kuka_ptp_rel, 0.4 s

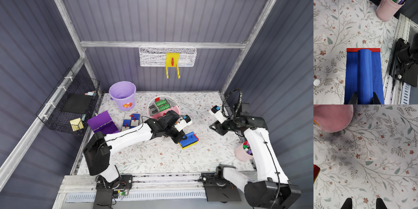R joints -8 60 63 -68 -25 -38, 237 -269 229, 46 36 -81, 58 -82 -4, 28. L joints -58 90 71 -25 22 -7, 183 -98 208, 4 -76 -65, -87 -35 35, 16. Camera -141 71 878, 64 -2 -76, -2 -100 1

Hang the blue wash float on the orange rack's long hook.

R: PTP_REL {A1 0.00, A2 -0.10, A3 -0.13, A4 0.05, A5 -0.01, A6 0.01}
R: GRIP(28.4)
L: PTP_REL {A1 0.82, A2 1.09, A3 1.71, A4 -0.65, A5 1.85, A6 -1.31}
L: GRIP(0.0)
